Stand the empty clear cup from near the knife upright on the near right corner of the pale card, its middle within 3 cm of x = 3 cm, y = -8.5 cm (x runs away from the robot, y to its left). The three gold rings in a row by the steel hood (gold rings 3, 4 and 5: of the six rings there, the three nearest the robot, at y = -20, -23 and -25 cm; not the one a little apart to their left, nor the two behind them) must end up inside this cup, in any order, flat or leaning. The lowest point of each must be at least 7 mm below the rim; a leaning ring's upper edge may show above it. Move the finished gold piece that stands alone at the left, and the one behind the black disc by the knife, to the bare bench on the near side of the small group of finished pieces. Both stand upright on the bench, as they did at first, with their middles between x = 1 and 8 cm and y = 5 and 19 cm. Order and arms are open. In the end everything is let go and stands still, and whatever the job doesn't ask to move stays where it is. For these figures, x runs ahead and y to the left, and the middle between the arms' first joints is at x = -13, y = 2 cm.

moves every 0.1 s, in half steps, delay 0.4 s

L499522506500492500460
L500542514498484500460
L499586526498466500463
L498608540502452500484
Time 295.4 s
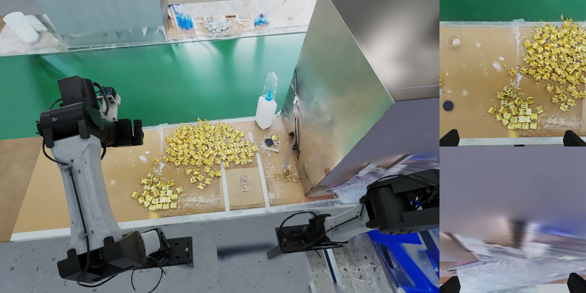C560 R642654316491555583600503509095 L427636337497590544599498511094

L492630553504438502492
L487634567510426505500
L482640578511420507500
L479648582511416507500
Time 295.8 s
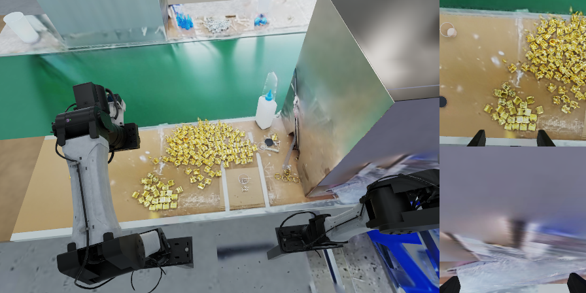C560 R642654316491555583600503509095 L429651337495593536598497520040

L480638578512420505500
L480624572515424506500
L482584558517440506500
L485558547515452508500
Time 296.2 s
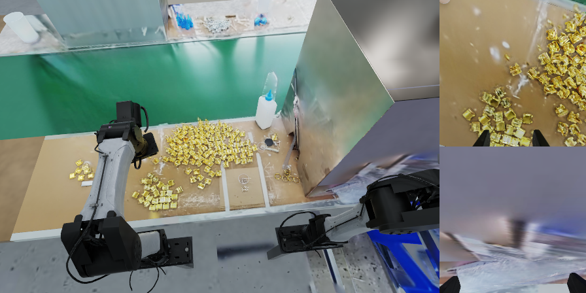C560 R642654316491555583600503509095 L430677343483595527587501549040

L487524529513470505500
L488508517510480505500
L489500507506488505500
L490502501501492506500
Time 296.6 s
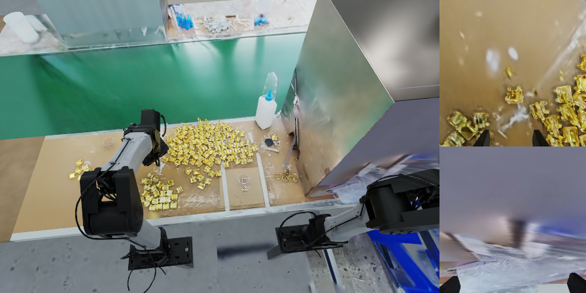C560 R642654316491555583600503509095 L429695350475594522569502572040

L492502497499494506500
L492502497499496506500
L494504495
L496504496
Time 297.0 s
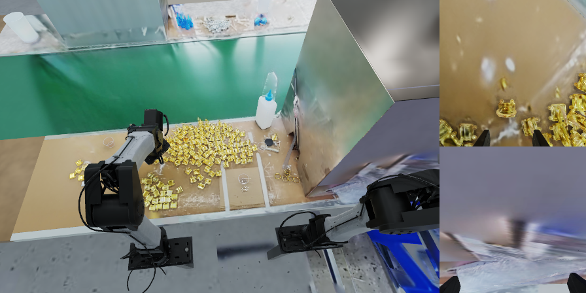C560 R642654316491555583600503509095 L429696353473593524564499577040

L498506496
L500506496
L502504496
hold
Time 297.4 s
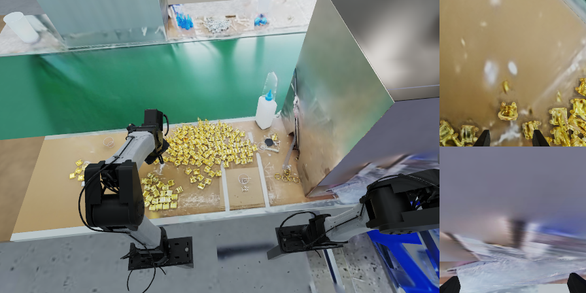C560 R642654316491555583600503509095 L428695353470592524563500578040

hold
hold
hold
L495504506506504499500
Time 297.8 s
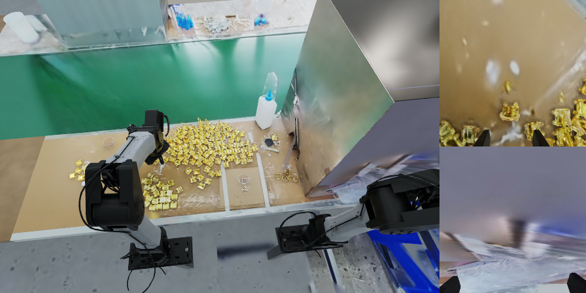C560 R642654316491555583600503509095 L428696352470592524563501578040

L491506511512508499500
L488508519518512500500
L487500527524514501500
L491496529520512500500
L497496526512510499500
L500500522506508499500
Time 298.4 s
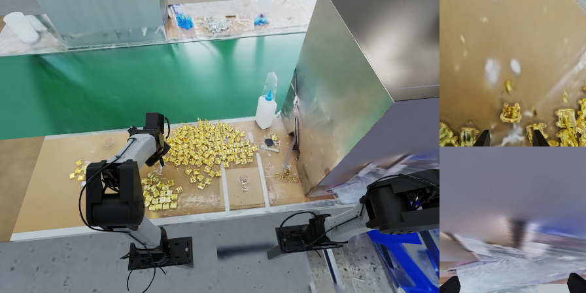C560 R642654316491555583600503509095 L428700351470592525564500577040

L501512512500506496500
L502524504494506495500
L500530500490504495500
L500526500492504497500
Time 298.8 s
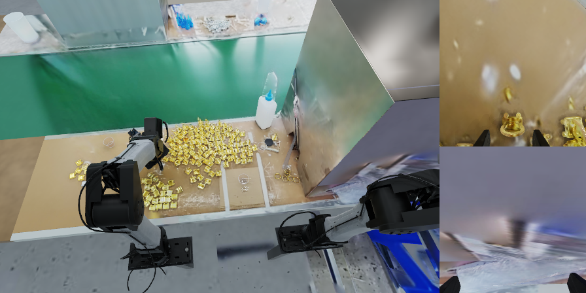C560 R642654316491555583600503509095 L426701353470590530566497575040

L500518500494504497500
L500508504
L499502506
L499500506
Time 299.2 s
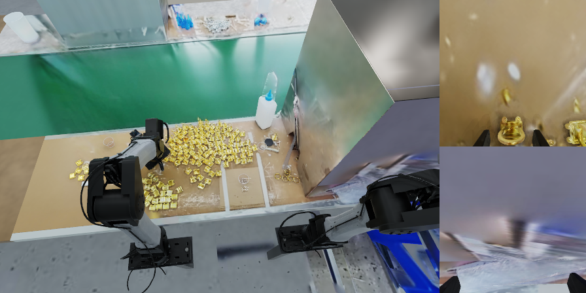C560 R642654316491555583600503509095 L427706352471592526567501574040

L499500506
L499500506
L499500506
L499500506
L499498506
L502498504
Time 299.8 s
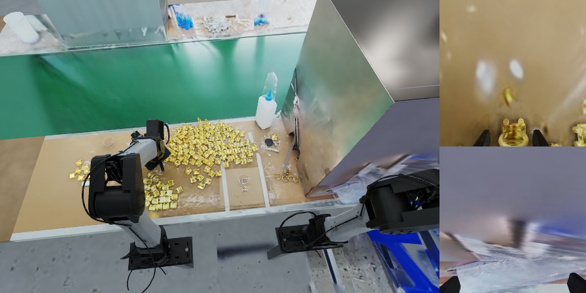C560 R642654316491555583600503509095 L427707352471592525567501574040

L502496504
L500496504
L500496504
L500496504
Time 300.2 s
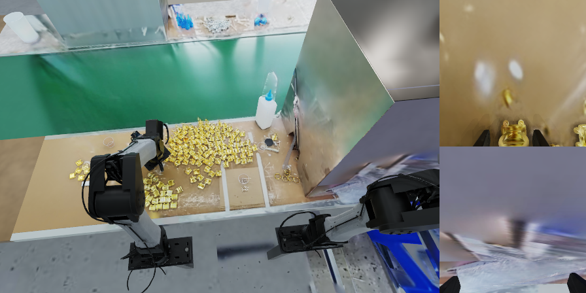C560 R642654316491555583600503509095 L427707352472593525568501573040

L500496504
L500496504
hold
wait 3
L500500498500500500474
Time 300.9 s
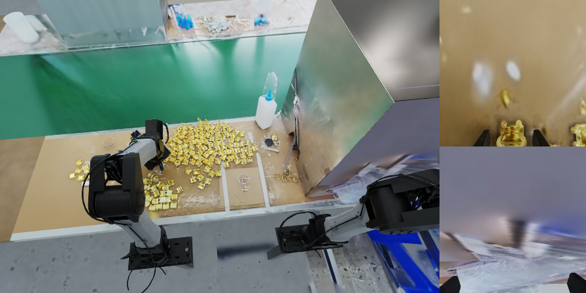C560 R642654316491555583600503509095 L427707353472593526568500573040

L500500498500500500474
L500500498500500500486
L500500498500498500494
L500500498500500500494
L500500498500500500494
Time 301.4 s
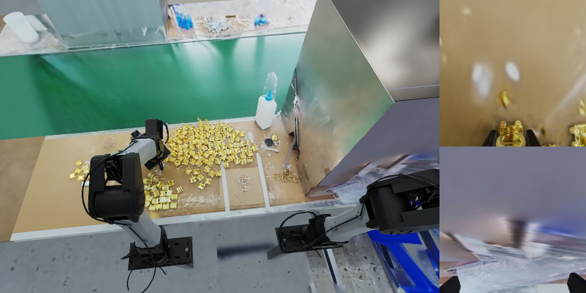C560 R642654316491555583600503509095 L427707353472593526568500573020

L500500498500500500504
hold
L500478502504502500500
L499456508510504501500
L506412499510528501500
L513372489508552501500
L553390451504574500500
L592430415498588502500
L626486377490594503500
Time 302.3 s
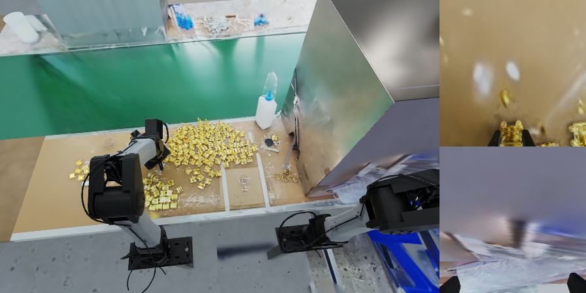C560 R642654316491555583600503509095 L427704353473592528570499571020

L642518356482598502500
L640522360484594502500
L635514366490592503500
L624528373492586503500
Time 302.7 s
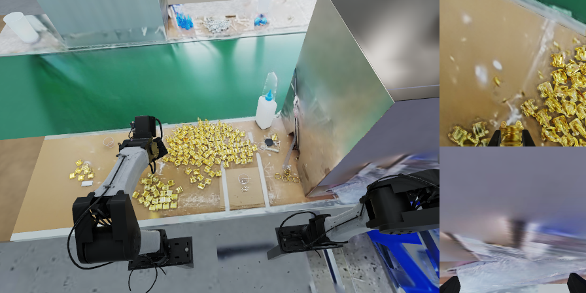C560 R642654316491555583600503509095 L436687345484589542591497541020

L612546377490582503500
L570576413490552503500
L536592448492526503500
L512576481498506500500
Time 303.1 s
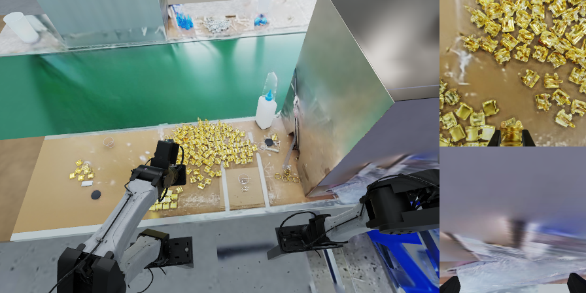C560 R642654316491555583600503509095 L460689326504591542600499492020

L512550503
L514526516509500493500
L512520517509498493500
L509514511507500495500
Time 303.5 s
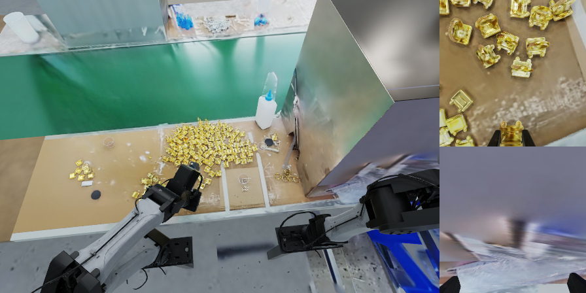C560 R642654316491555583600503509095 L467703313509594532595501469020

L508508505
L506504503
L506504503
L502504500
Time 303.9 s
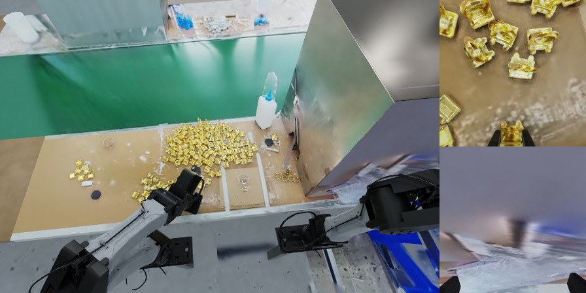C560 R642654316491555583600503509095 L468706315511593534595500469020

L502504498
L502504498
hold
hold
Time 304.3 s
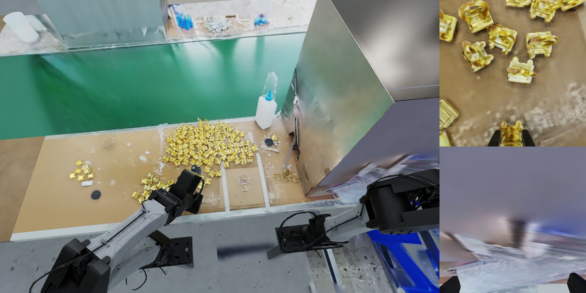C560 R642654316491555583600503509095 L469706315512593536595500469020

hold
hold
hold
L500500498500498500540
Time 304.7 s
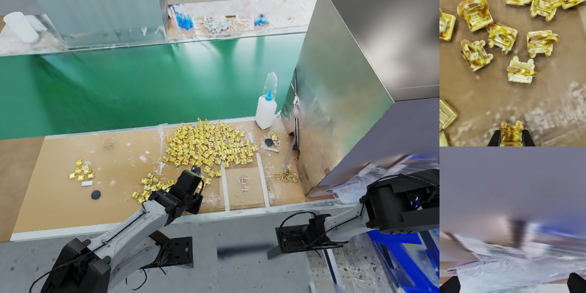C560 R642654316491555583600503509095 L469707315512593536595500469020

L500500498500500500540
L498500500500500500526
hold
hold
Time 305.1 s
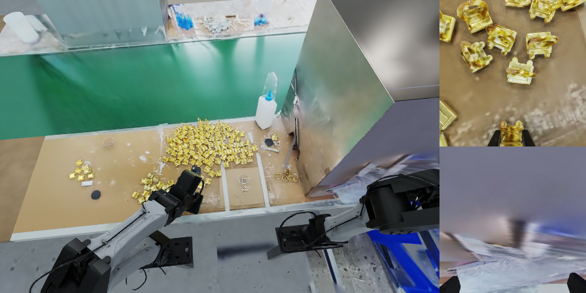C560 R642654316491555583600503509095 L469707315512593536595499469035

hold
hold
hold
L500482498
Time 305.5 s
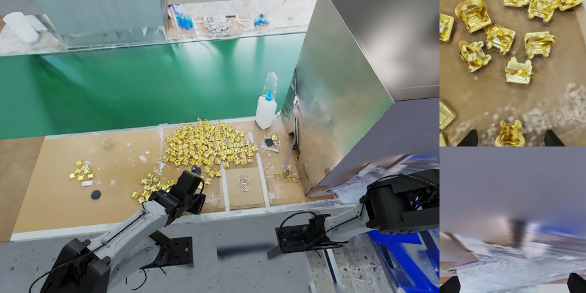C560 R642654316491555583600503509095 L469707315512592536595499469061

L500462498
L515426512500506500500
L531396527502510498500
L570414558505532494500
L597452573505550492500
L618488585505564492500
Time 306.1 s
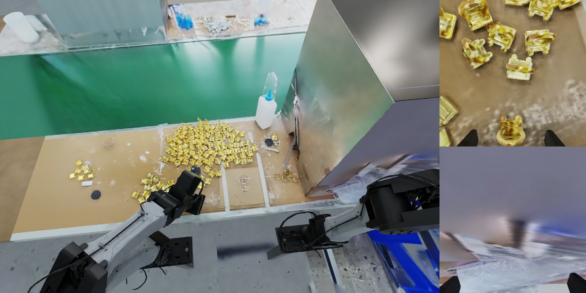C560 R642654316491555583600503509095 L469703315513592536595499469061

L634494597509570487500
L647476612518574478500
L658460624525574473500
L658464624525574473500
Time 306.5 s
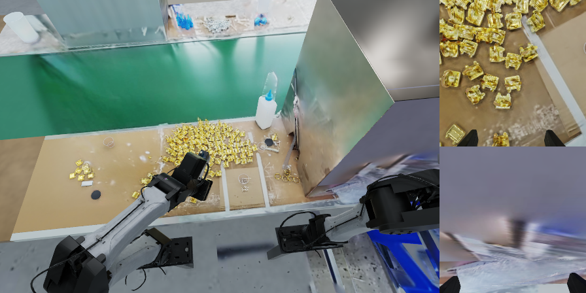C560 R642654316491555583600503509095 L480694326520592534589497454061

L652472617523574474500
L647480610521574476500
L644484606519576476500
L629492592516570478500
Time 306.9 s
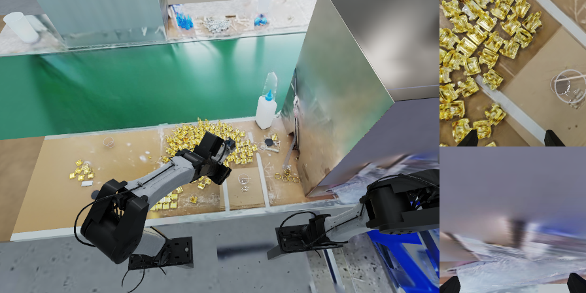C560 R642654316491555583600503509095 L502694344538588528568494427061

L611500574512564481500
L578508543505550487500
L554510524501538492500
L528510503498526496500
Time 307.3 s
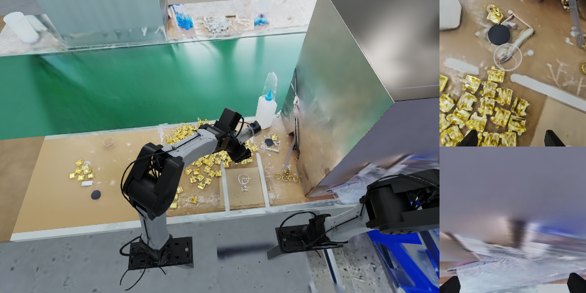C560 R642654316491555583600503509095 L526692364556581520539496408061

L515508496496516496500
L507508493494510497500
L507510495494508497500
L506510497494506497500
